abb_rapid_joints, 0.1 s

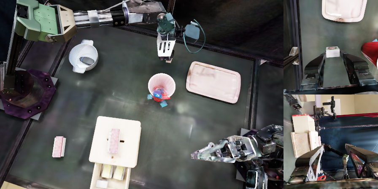R joints -19 -35 77 -62 -61 -50, -73 -185 225, -50 87 -1, 0 1 100, 58. L joints 31 39 -30 -6 65 27, 293 -44 89, 5 -31 -95, -99 -12 -1, 36. Camera -116 -45 723, 32 9 -94, 27 -96 0
T_ROB_R: MoveAbsJ [-19.4,-35.1,76.9,-62.2,-60.8,-49.6], vmax, fine, tool0;
T_ROB_R: g_MoveTo 58.3;
T_ROB_L: MoveAbsJ [31.1,38.7,-30.3,-6.2,65.5,27.3], vmax, fine, tool0;
T_ROB_L: g_MoveTo 35.5;

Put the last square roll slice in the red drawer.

T_ROB_R: g_MoveTo 57.7;
T_ROB_L: MoveAbsJ [29.5,25.5,-19.5,-7.8,67.0,36.9], vmax, fine, tool0;
T_ROB_L: g_MoveTo 25.1;
